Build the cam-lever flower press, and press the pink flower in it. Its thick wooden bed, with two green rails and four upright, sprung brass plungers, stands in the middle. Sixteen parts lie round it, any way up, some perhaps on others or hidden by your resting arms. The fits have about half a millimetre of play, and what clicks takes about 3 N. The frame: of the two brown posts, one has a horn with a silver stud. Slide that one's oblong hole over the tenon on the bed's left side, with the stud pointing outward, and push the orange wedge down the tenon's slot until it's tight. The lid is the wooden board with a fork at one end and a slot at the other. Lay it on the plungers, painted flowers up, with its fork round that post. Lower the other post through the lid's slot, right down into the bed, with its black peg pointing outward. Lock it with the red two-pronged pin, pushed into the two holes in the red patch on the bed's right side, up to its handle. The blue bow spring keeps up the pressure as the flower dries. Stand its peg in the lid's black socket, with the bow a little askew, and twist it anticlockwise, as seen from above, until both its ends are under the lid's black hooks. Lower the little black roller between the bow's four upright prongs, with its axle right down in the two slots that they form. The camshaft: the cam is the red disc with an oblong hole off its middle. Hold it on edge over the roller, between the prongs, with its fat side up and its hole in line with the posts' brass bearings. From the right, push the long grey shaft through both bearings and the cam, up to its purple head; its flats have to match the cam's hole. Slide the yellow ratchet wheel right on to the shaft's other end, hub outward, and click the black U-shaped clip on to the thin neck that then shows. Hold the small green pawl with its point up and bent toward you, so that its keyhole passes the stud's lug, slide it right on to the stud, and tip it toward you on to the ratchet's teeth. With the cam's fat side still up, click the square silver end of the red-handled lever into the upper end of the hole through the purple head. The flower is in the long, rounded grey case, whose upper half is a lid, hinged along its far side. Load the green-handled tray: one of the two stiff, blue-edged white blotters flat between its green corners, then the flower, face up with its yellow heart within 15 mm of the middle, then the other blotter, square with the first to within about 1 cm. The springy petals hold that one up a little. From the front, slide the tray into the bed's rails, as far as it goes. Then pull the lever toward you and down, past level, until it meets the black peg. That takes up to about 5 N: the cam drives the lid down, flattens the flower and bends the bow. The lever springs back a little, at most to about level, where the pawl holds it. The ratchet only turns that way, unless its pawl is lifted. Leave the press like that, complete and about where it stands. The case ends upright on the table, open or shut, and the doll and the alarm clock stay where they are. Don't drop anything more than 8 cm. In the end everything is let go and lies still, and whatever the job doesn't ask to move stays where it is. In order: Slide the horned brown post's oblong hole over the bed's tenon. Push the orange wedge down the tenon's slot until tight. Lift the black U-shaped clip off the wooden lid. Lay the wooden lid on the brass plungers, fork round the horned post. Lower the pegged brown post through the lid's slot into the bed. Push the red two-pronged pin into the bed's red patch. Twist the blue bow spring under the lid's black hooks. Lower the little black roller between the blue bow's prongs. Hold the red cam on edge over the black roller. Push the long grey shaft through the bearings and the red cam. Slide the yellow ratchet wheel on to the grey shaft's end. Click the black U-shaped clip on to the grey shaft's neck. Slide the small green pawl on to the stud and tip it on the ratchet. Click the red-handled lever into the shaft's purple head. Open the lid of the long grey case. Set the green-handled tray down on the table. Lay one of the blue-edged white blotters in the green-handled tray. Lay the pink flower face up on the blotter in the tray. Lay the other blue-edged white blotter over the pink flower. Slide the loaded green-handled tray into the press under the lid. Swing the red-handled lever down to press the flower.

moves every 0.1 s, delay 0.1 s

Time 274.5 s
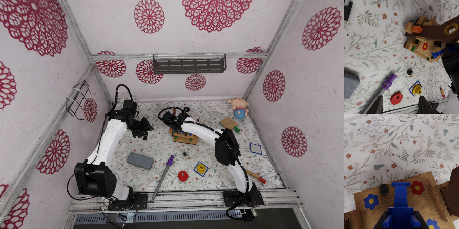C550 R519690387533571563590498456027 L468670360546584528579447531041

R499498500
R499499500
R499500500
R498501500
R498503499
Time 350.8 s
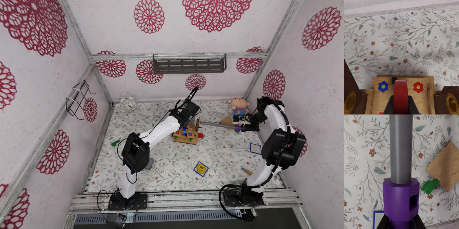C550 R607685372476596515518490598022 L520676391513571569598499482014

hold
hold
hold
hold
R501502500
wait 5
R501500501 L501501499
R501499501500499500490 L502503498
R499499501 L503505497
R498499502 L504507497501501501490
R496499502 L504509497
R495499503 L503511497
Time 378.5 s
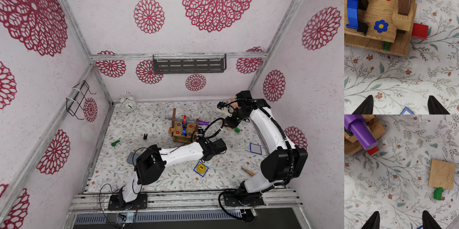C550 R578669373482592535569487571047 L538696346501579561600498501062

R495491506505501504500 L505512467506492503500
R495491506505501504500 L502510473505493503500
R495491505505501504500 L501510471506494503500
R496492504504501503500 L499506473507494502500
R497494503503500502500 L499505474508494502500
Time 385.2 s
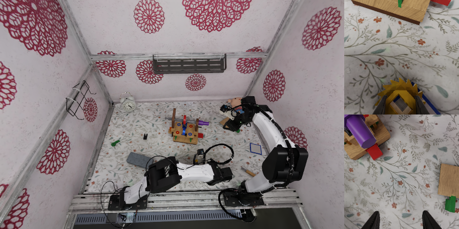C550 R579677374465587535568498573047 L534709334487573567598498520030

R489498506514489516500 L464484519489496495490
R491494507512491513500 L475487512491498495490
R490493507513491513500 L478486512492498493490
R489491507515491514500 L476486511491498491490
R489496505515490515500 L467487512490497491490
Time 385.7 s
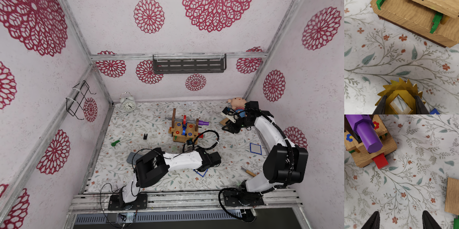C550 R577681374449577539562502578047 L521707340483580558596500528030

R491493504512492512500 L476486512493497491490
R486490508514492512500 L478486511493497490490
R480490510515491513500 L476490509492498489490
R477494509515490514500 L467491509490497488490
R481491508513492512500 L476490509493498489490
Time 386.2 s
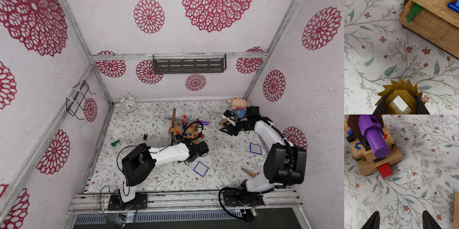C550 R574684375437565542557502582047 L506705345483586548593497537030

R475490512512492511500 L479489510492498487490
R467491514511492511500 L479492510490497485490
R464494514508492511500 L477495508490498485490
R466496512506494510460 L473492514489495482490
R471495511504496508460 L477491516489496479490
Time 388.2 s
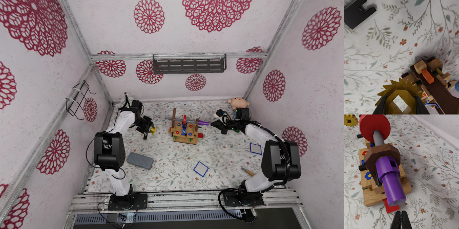C550 R559682380424549542548499588000 L466693380545587520545458578030

L506473538514496473490
L510472541515495471490
L525473536515497471490
L534475528514499472490
L534479520512501475490
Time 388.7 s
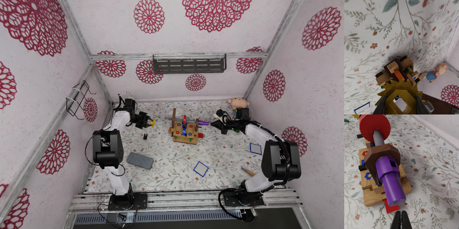C550 R559682380424549542548499588000 L467689392563570534525440576030

L532481514510502479490
L531480511510503482490
L528480508509504485490
L523482506509504487490
L520483504508504489490
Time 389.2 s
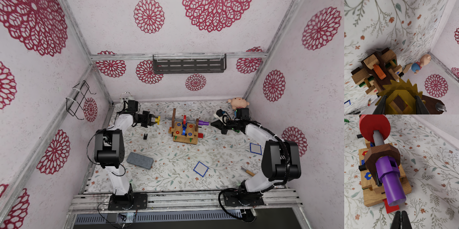C550 R559682380424549542548499588000 L475688395572558538514434574030

L518485501507504491490
L518485500507504492490
L518485499507504493490
L516485499507504493490
L513484499507504494490
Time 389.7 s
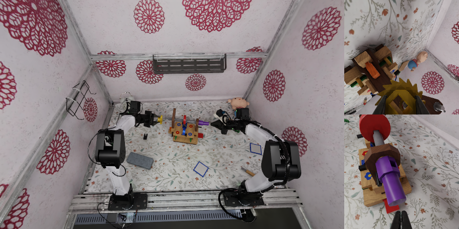C550 R559682380424549542548499588000 L479688396574556539511434574030

L510484500507504494490
L508484499507504495490
L508484499507504495490
L508484499507504495490
L508484499507504495490
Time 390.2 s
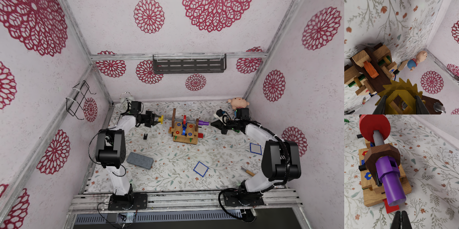C550 R559682380424549542548499588000 L480688396574555539510433574030

L507485499506504495490
L505485499506503496490
L503487499505502498490
L502490499503501499490
L501493500
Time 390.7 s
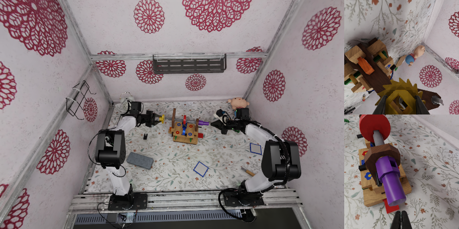C550 R559682380424549542548499588000 L482685396577550539510429570030

L500498500
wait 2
L500500502498500501490
L501499503496501501490
L500499503497501501490
L500501503497501501490
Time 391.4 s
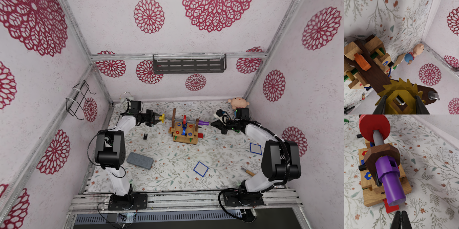C550 R559683380424549542548499588000 L482681396578549539510429569030

L500509500497501501490
L500510500497501501490
L500509501
L500509501
L500508502
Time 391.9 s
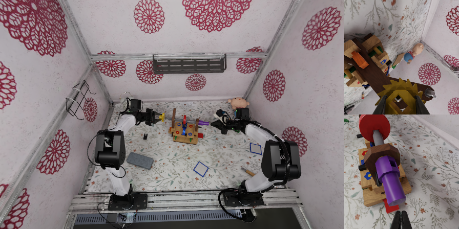C550 R559683380424549542548499588000 L482682396578550538511430570030

L500507502
L500504501
hold
hold
hold
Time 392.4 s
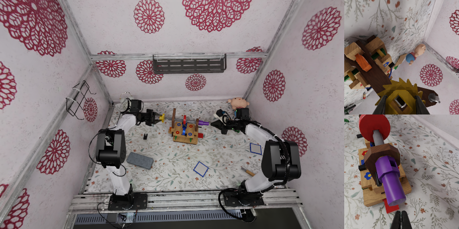C550 R559683380424549542548499588000 L482684396578551537511431571030

R498499500 L502499500
R495499501 L504499499
R493499501 L505500499
R492498502 L506500499
R495498503 L505499500
R498497503 L505499500
R501497503 L504500500
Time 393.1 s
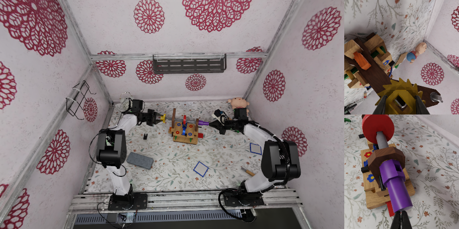C550 R556683380424550541547500588000 L484683395578551536513431571030

R501497503 L504500500
R500497503 L504500500
R500497502 L505500500
R500497502 L504500500
R500498501 L502500500
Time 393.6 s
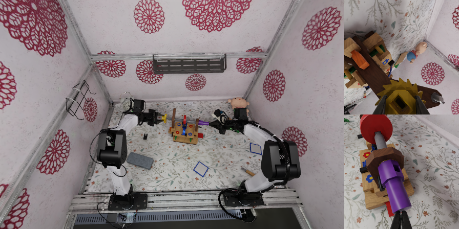C550 R557683380424550542548500588000 L486683395579551535513431571030

hold
hold
hold
hold
hold
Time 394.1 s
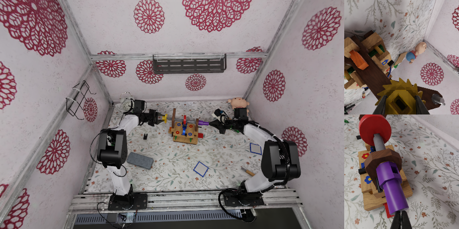C550 R556682381424549542548499588000 L486684396578550536511431571030

hold
hold
hold
hold
hold
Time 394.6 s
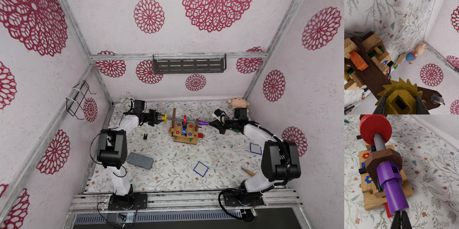C550 R557682380424549542548499588000 L486684396578551537511431571030

hold
hold
hold
hold
L503499498
L506499498
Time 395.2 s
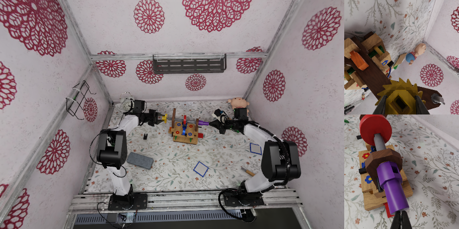C550 R556682380424549542548499588000 L486684395578551537511431571030

L507500498
L509500498
L509500499500501499490
L508499500
L509499500
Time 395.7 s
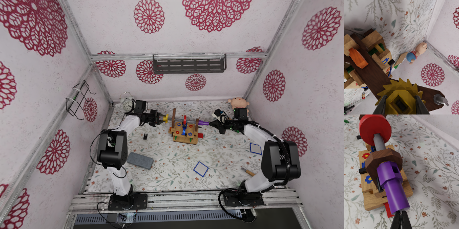C550 R556682380424549542548499588000 L489684394578551537512431571030

L510499499
L509500500
L509500500
L509500500
L508500500
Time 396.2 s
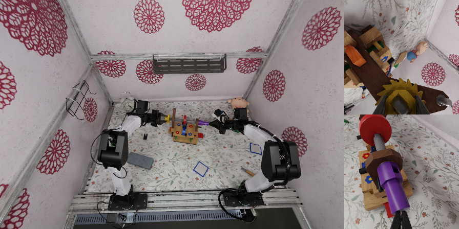C550 R556682380424549542548499588000 L491684394578551536512431572030

L509499500
L510499500
L509499500
L509499499
L509499499
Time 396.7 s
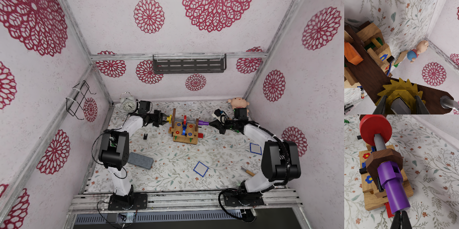C550 R556682380424549542548499588000 L494684393578551536512431572030

L507499499
L506499500
L504499500
L503499500
L503499500
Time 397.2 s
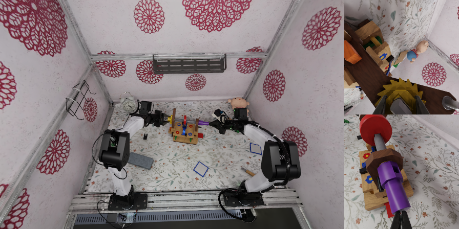C550 R556682380424549542548499588000 L495684393578551536512431572030

L503499500
L503499500
L503499500
L503499500
L503499500
L502499500
L502499500
L502499500
L502499500
L502499500
L502499500
L502499500
L502499500
L502499500
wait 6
L498500501
L495500503500499500490
L495500503500499500514
L495500503500499500512
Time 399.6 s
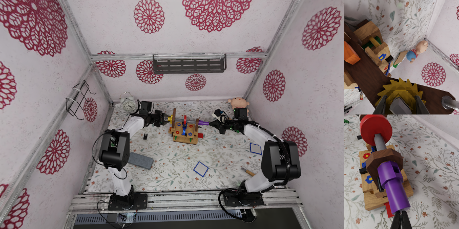C550 R556682380424549542548499588000 L496684393578551537512431571030

L495500503500499500511
L493502504
L493502503
L493502503
R507500500 L493502503
R514500500 L494502503
R518500499 L496502502
R519500499501500499500 L496503502
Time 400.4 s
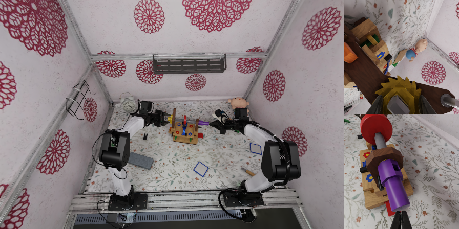C550 R559683380424550542548500587000 L496683394579550537512430570041

R512499499 L488499497
R505498500 L480495493
R502496501 L475489490
R501496502 L474483486
R502496502 L483485486
